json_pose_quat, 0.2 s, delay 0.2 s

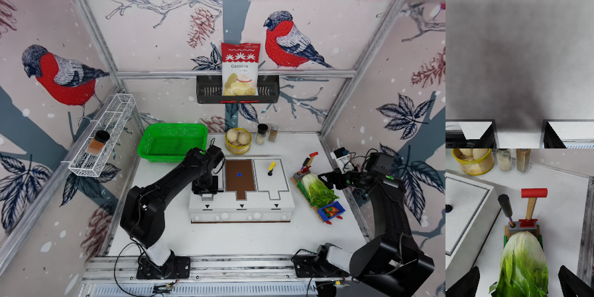R 303 -371 215, 66 25 -71, 34 -94 -1, 85. L 257 142 143, -2 -2 -100, 0 -100 2, 46. Camera -113 78 878, 65 -1 -76, -1 -100 0
{"right": {"position": [0.303, -0.371, 0.215], "rotation": [0.071, -0.910, -0.160, -0.376], "gripper": 0.085}, "left": {"position": [0.257, 0.142, 0.143], "rotation": [0.010, 1.000, 0.002, -0.008], "gripper": 0.046}}

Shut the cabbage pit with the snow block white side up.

{"right": {"position": [0.303, -0.371, 0.216], "rotation": [0.071, -0.910, -0.161, -0.375]}, "left": {"position": [0.258, 0.142, 0.129], "rotation": [0.002, 1.000, 0.000, -0.016], "gripper": 0.000}}
